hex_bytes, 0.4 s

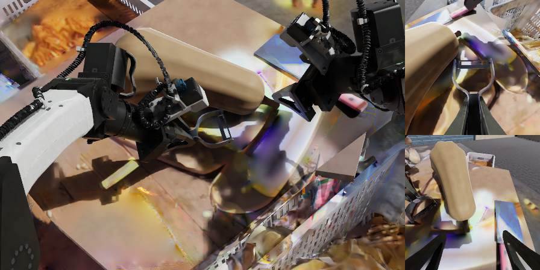R 66 610 556, -69 50 52, 58 -5 82, 94. L -123 646 476, 63 74 22, 24 8 -97, 17. Camera 702, -12 80 59, 99 15 0

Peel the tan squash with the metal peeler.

8517CD7D784282D7F00007667EC8BE80D7FE7F9FFF
